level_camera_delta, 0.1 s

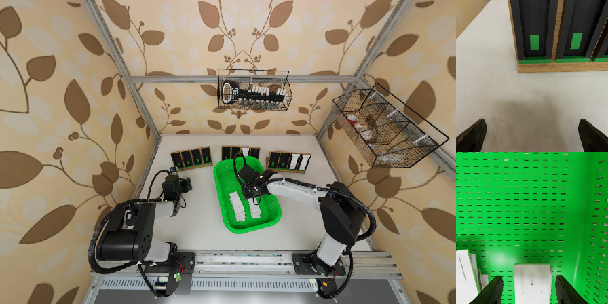R 110 745 339, -7 96 28, 97 0 23, 54. L -276 749 409, -19 56 80, 98 2 22, 94. Camera 792, -1 77 63, 100 1 0

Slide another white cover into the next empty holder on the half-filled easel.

R503513500498499498501 L500500500
